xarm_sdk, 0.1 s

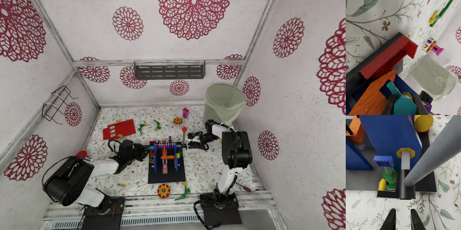R 309 -181 77, -4 75 -66, 100 5 0, 20. L 302 89 79, 58 -64 -51, 67 2 74, 20. Camera -116 -46 884, 65 -3 -76, -4 -100 0
right.set_servo_cartesian([308.8, -180.9, 76.8, -180.0, -49.0, 92.7])
right.set_gripper_position(178)
left.set_servo_cartesian([302.2, 89.2, 79.3, 124.3, 26.3, 58.9])
left.set_gripper_position(181)

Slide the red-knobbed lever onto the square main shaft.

right.set_servo_cartesian([311.0, -180.0, 80.8, -180.0, -49.9, 92.5])
right.set_gripper_position(170)
left.set_gripper_position(0)
